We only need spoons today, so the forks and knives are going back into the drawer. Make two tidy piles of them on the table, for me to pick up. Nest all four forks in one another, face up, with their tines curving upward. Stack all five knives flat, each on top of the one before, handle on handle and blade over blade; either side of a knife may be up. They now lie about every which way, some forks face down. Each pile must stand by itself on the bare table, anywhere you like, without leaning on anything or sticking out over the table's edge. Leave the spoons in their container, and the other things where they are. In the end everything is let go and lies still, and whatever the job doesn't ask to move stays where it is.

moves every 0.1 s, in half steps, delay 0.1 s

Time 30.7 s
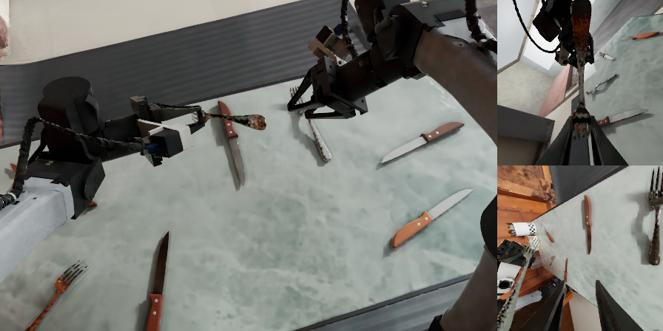C563 R522634338428570498569572507043 L483634333589517542515577438025

R449378393446504602500 L498402433589536485490
R456398423461504586500 L517398444580532481490
R463410452475502570500 L535406453569528481490
R464426478489500551500 L544432468546520486490
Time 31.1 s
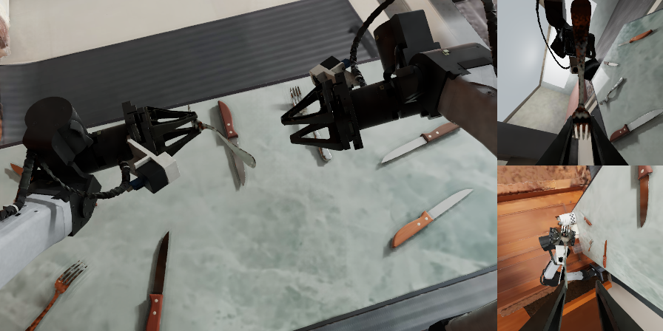C563 R516622322406532490533592481043 L483627327594500534513593465025

R465444486495498536500 L548456480527514491490
R464460493500498523500 L535464486517510494490
R465468497502498516500 L516462491512506496490
R477476498505498510500 L505466493510504495490
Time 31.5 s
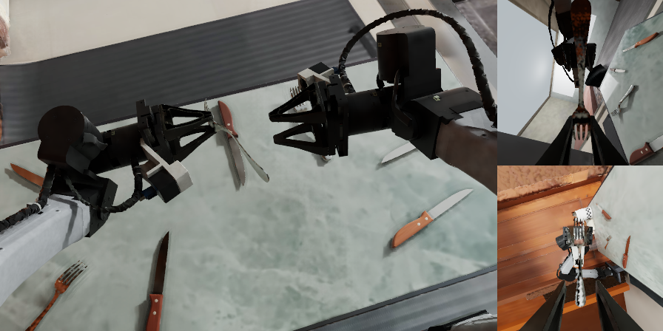C563 R510617320402516489518595475043 L490625325596493527514596475025

R490482498503500508500 L500472496508502497490
R500490500505502504500 L500472496508502497490
R503496499 L498474495508502497490
R503498497 L498474495508502497490
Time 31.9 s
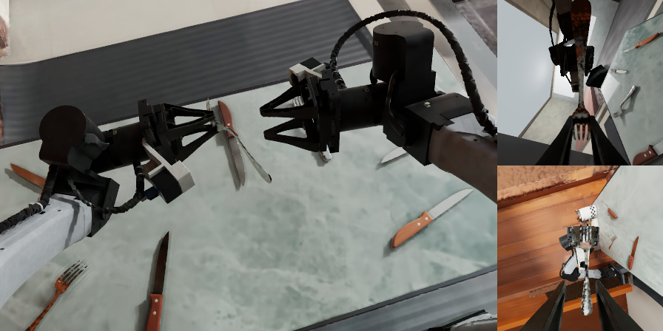C563 R507614320401513488515596476043 L490624325596493526514596476025

R503498497 L500474496506502496490
R503498497 L500474496505502498490
R504498495 L500476496505502498490
R504498495 L500476496505502498490
R504498495 L500476496505502498490
R503498497 L500476496505502498490
R503498497 L498476495505502498490
R503498497 L500476496505502498490
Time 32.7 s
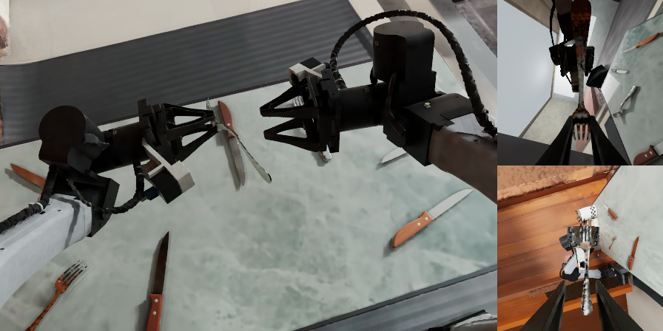C563 R507614320401513489515596476043 L490624325596492526514596476025

R503500497 L500476496505502498490
R503500497 L500476496505502498490
L498478493505502498490
L498480493505502498490
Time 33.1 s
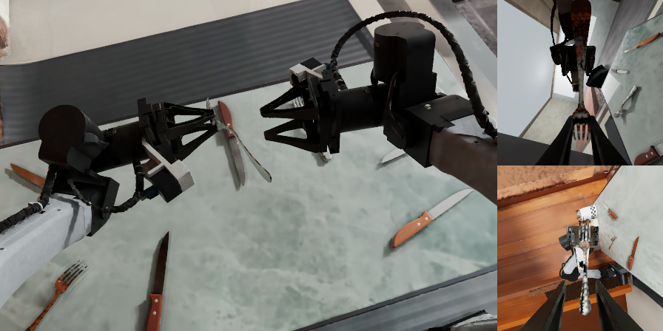C563 R507614320401513489515596477043 L490623325596492526514596476025

L498480493505502498490
L498480495505502498490
L498482493
L500482494
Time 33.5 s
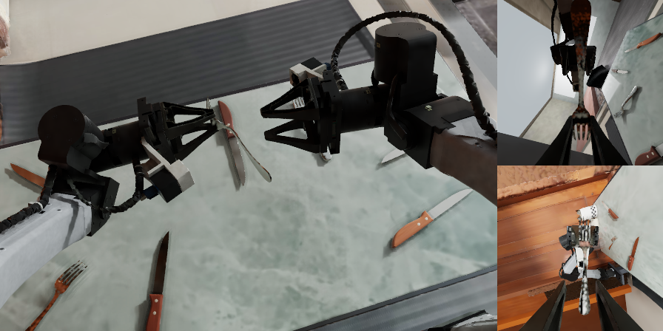C563 R507614319401512489515596477043 L490623325596492526515596477025

L500482496
L498482495
L498482495
L500484496
L498482495
L500482496
L498484495
L498482495
L498482495
L498484495
L500484496
L500482496
L498484495
L500484496
L500484496
L500484496
L500484496
L498484495
L500484496
L500486496
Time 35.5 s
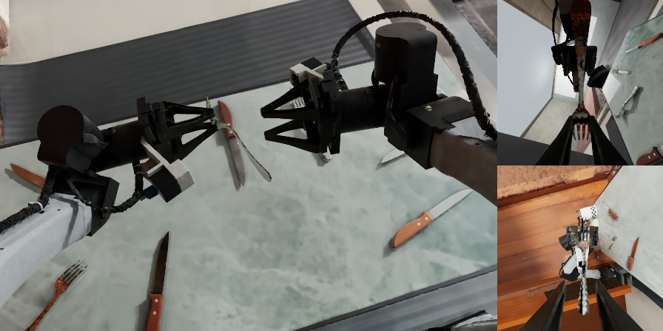C563 R507614319401512489515596478043 L490622325596491526515596477025

L500488496
L499488497
L500488496
L500488496
L500490496
L500490496
L500490496
L500490496
L500490496
L499490497
L499490497
L499492497
L499492497
L499492497
L498492499
L499492497
L499492497
L499492497
L498492499
R480502497 L499492497
R462504494 L499492497
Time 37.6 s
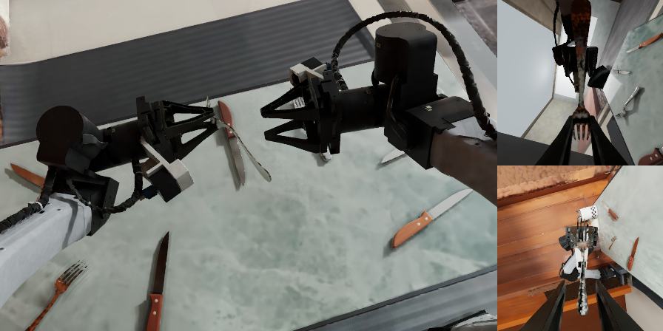C563 R507614320401512489515596477043 L490622325596491526515596478025

R448506495 L498492499
R443504498 L498492499
R453504506 L498492499
R460510510 L498492499
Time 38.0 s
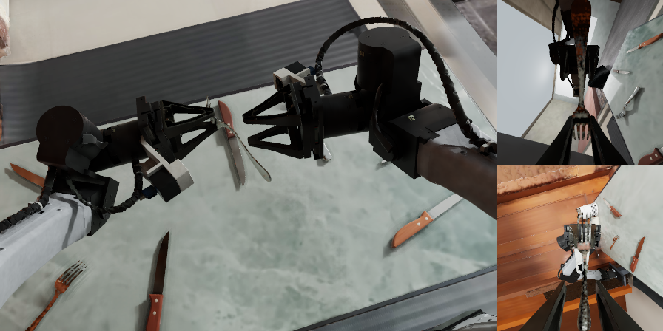C563 R501614317402512488515596478043 L490622324596491526515596478025

R473514513 L498492499
R482514513 L498492499
R489512511 L498492499
R491512507 L498492499
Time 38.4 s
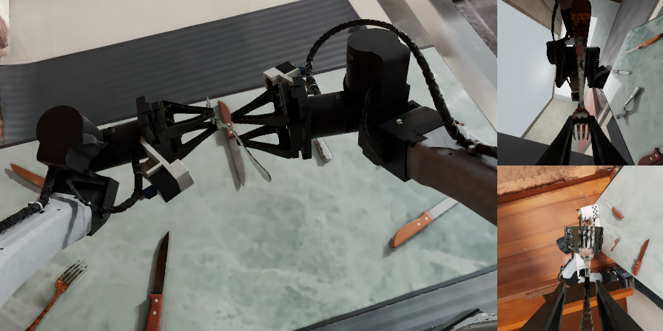C563 R497614317401512489515596478043 L490622324596491526515596478025

R492512505 L499492497
R492512505 L498494499
R492514505 L498496499
R492514505
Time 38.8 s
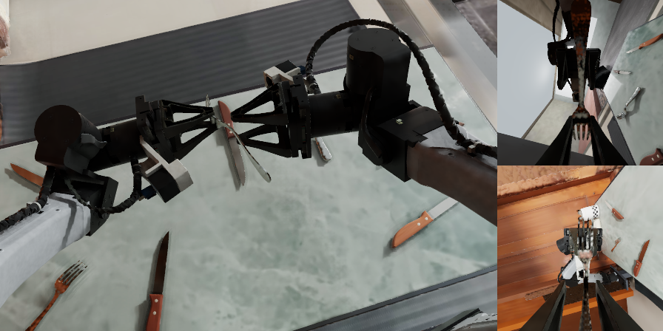C563 R497614318401512490514596478043 L490621324596490525515596478025

R492512505
R492514505
R492514505
R492514505
R492514505
R492514505
R494512504
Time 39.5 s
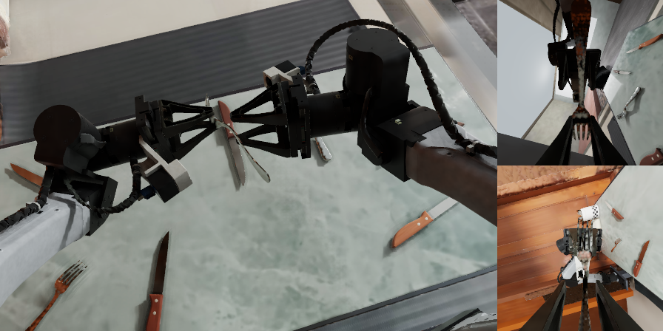C563 R497614318401512489514596478043 L490621324596490525515596478025

R497506503
hold
hold
hold
R498500499500500500460
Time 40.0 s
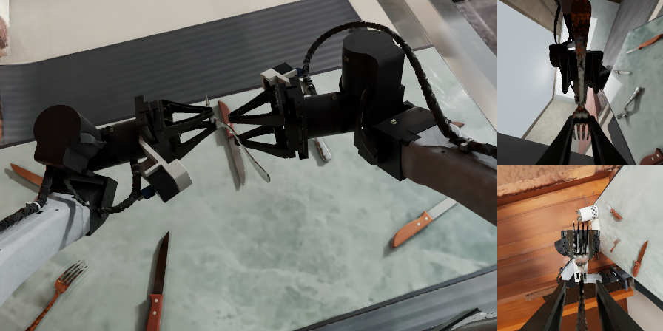C563 R497616318401513489515596477043 L490621324596490525515596478025

R498500499500500500460
R500500500500500500479
R500498500502500501495
R500498500502500501495
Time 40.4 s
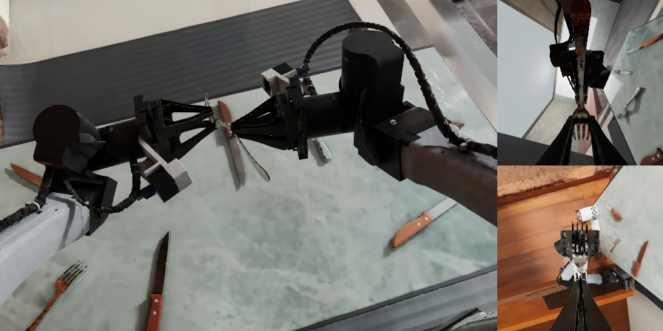C563 R497616318401513489515596477007 L490621324596490525515596479025

R500498500502500501495
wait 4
L502502501500500500528
L502502501500500500528
L502502501500500500524
hold
hold
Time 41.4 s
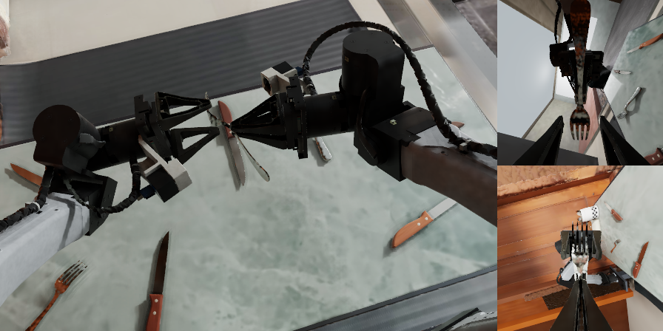C563 R496615319401512490514597478007 L490621324596490525515596479052

hold
R522498500 L479504494
R544496504 L456506487
R560502510502498490495 L423522471493484512500
R568506513504496484495 L399536455484470524500
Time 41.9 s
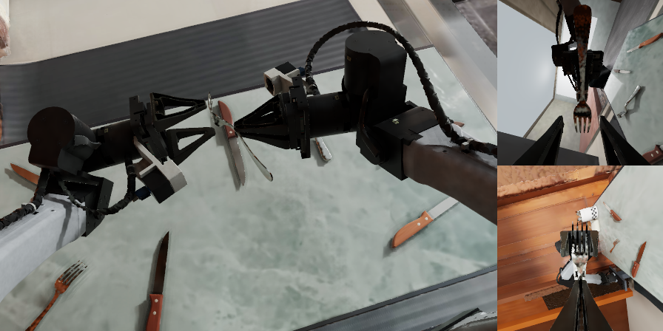C563 R499617320401513490515596477007 L487621324596491527515597479052

R556510515511492472495 L399546440474450539500
R545524517515488465495 L404558438466436549500
R542566531519488445495 L407590441448424553500
R546602541520490424495 L400622443431418551500
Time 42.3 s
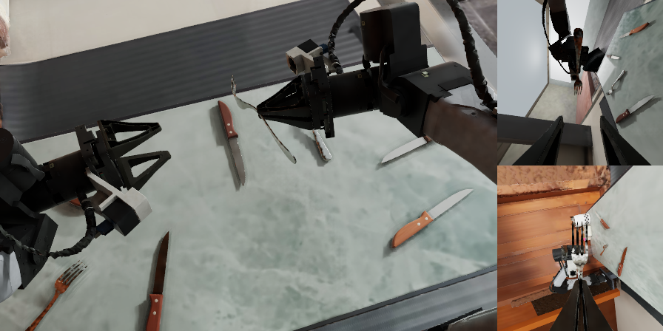C563 R506616326404526492527596487007 L472620313587507549507596474052

R552618550529492413495 L389642443418412546500
R559618553536492407495 L383646436410410539500
R563614554545494406495 L382640427406410528500
R562610562549494405495 L383632419404410517500
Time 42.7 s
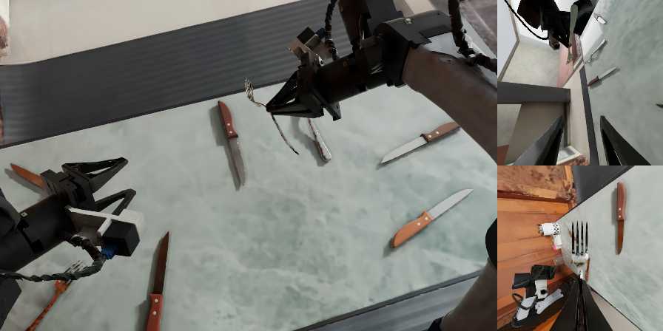C563 R511631338421561498561579503007 L457630303557540572506585448052

R559608570556494410495 L384630411402410503500
R560602583561496412495 L387624403402410493500
R561596592565496420495 L388614401407410480500
R561594594567498425495 L390598400415410470500
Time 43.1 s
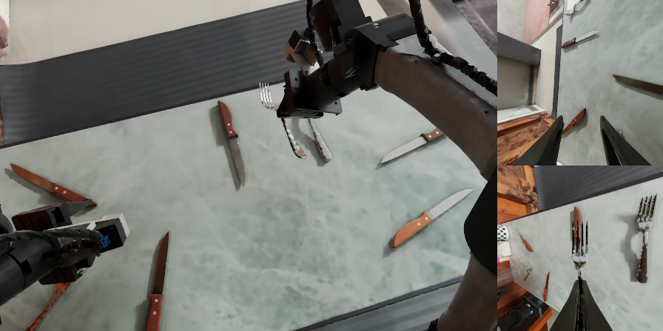C563 R517647346453587516587543523007 L443645292527571565532557424052

R557588586558500439495 L402584405427414461500
R554578578551500451495 L415578410434420453500
R544554564537500471495 L433578419447434454500
R535536550525500484495 L452582424456448453500
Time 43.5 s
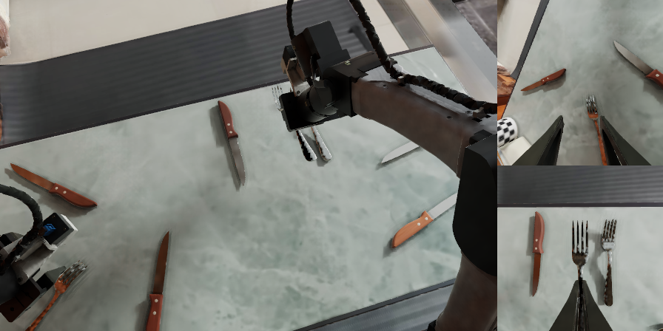C563 R524662355478590537594509533007 L425654281514586549572525435052

R522514536515502493495 L480576439469470464500
R516504525510502495495 L496566455478486474500
R513504516506502496495 L510544474487496482500
R512506509 L512530485492500486500
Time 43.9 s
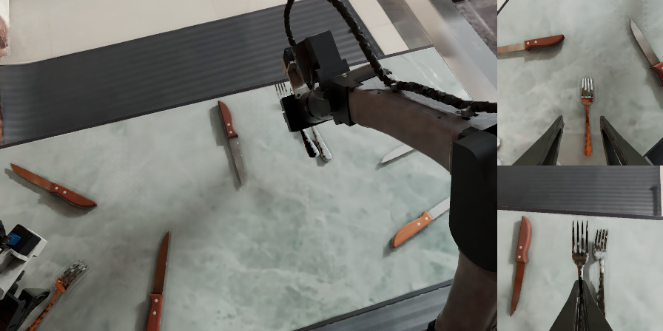C563 R526665359481587545594503534007 L418662273518590540585507448052

R514508503 L512522490494502489500
R514508503 L512520492495502492500
R513510501 L510520491495502492500
R513510501 L510520491493502491500
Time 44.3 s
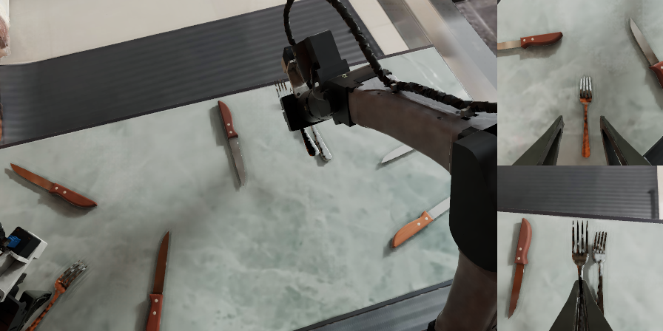C563 R526664360481587546594502535007 L418662273519590540586505448052

R513510501 L511520489493502491500
R513508501 L511520489492502493500
R512508502 L511520489492502493500
R513508501 L509520488492502493500
R511508500 L509520488492502493500
R511508500 L509520488492502493500
R511508500 L509520488492502493500
R511508500 L509520488492502493500
R511508500 L508518490494502493500
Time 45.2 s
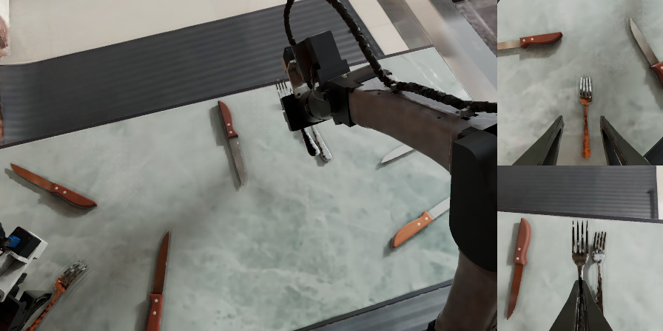C563 R526665360482587546594502535007 L419663273519590540586504448052

R509508499 L508514490496502494500
R507508498 L507506494
R503504499 L505502498
R501504498 L503502499
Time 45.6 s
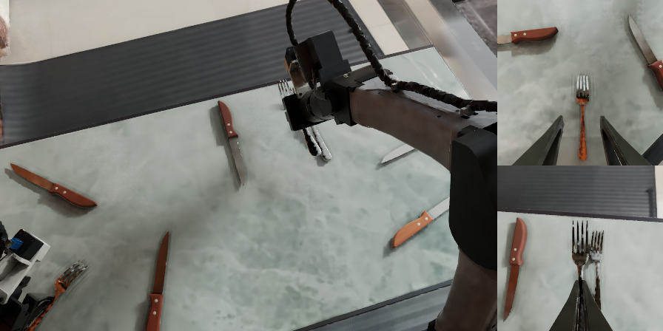C563 R527665360483587546594501534007 L419664272522590538586501448052

L503502499
L503502499
L503502499
L503502499
L503502499
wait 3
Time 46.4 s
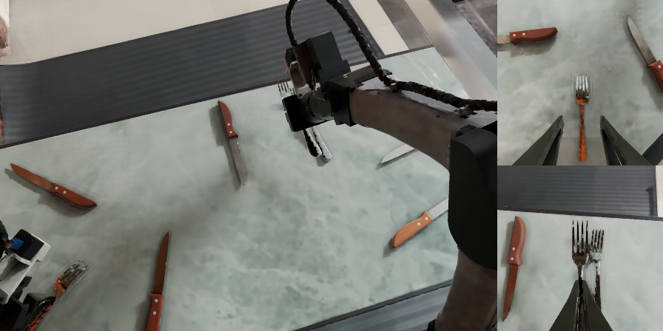C563 R527666360483587545594501534007 L420665272522590538586501448052

hold
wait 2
R516506508 L505516504
R535516515 L510530512
R544526519499502502495 L514544520
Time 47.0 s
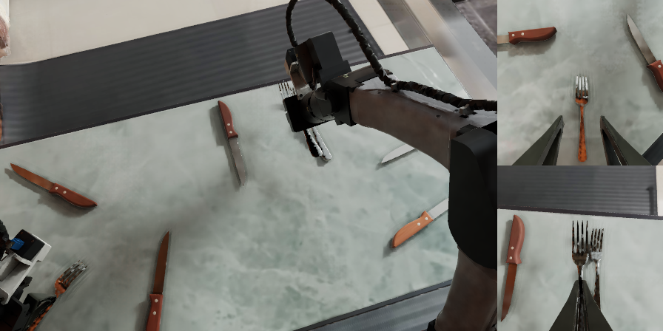C563 R528666360484588545594500533007 L420666272523590537585500448052

R544534519 L513548528
R522536510 L509540531506494502500
R502532505502496505495 L505534532507492505500
R490518503504494506495 L499524530507492505500
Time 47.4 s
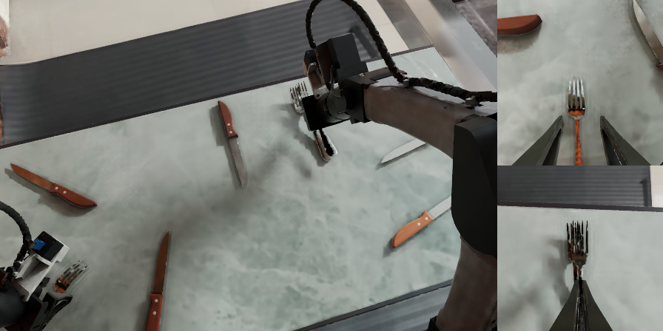C563 R537672363487589544595499530007 L423674273525590535584497446052

R486506503504494506495 L496520528507494505500
R485498505504496506495 L492512521505494504500
R488500504502496505495 L492506514504494506500
R489500502 L494502510502494505500
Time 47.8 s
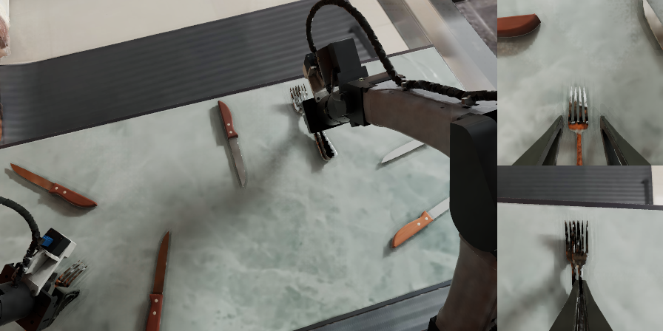C563 R537673363486588545595500531007 L423677276525590536585498447052

R489500502 L495500507502494505500
R489498502 L493502506500494504500
R489498502 L494502504500496504500
R489498502 L494500504500496504500
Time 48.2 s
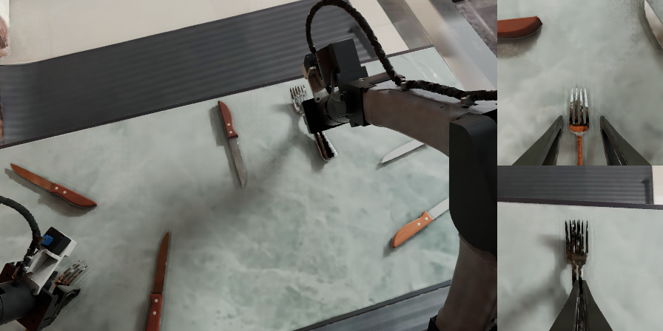C563 R537673363486588544595500531007 L424677277524590537585499447052

R491498501 L494500504500496504500
R494500500 L494500504500496504500
R496502499 L494502504500496504500
R497502497 L494500504500496504500
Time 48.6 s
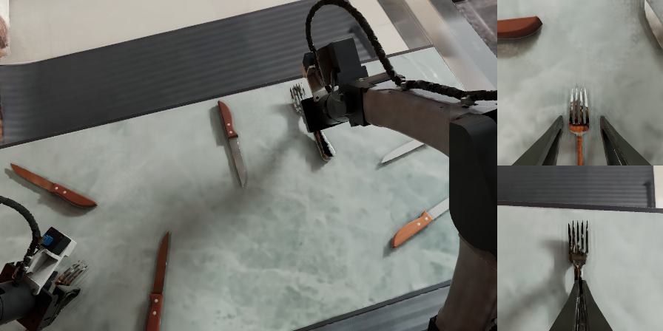C563 R536673363484588545595501532007 L424677277524590537585499447052

R497502497 L494500504
R499502497 L494500504
L494500504
L494500504
L494500504
L494500504
L496500505
L497500503
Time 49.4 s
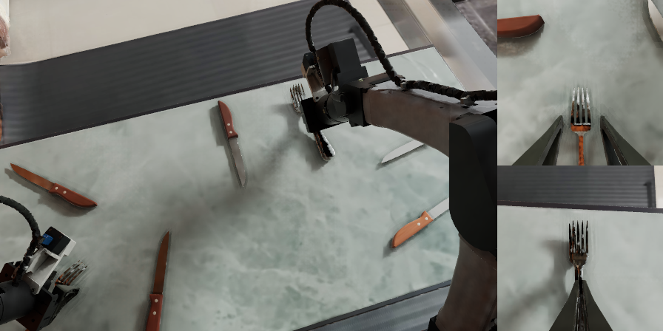C563 R536673363483588545595501532007 L423677277523590537585500448052

hold
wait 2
R494500498
R491500496
R491500496
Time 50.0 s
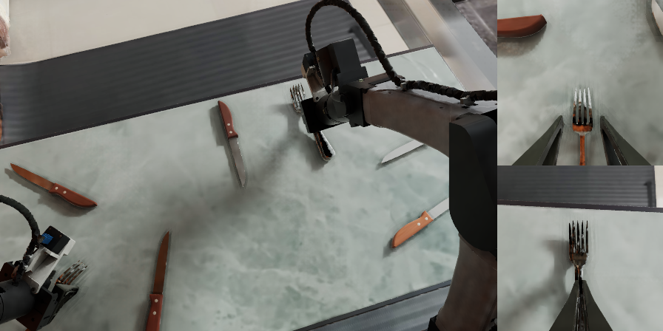C563 R536673363483588545595501532007 L423677277522590538586500449052

R494500498
hold
hold
hold
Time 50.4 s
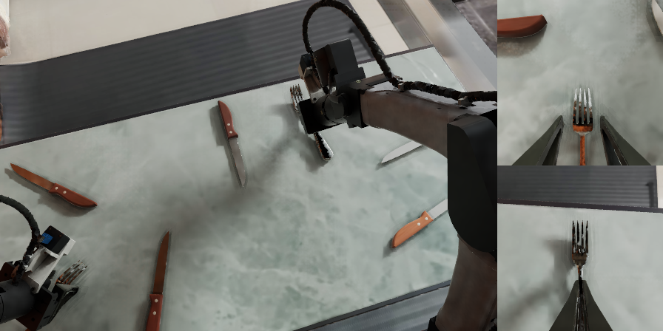C563 R535673363483588545594501533007 L423677277522590538586501449052

R500500500500502500529
R500500500500500500529
R500500500500500500521
hold
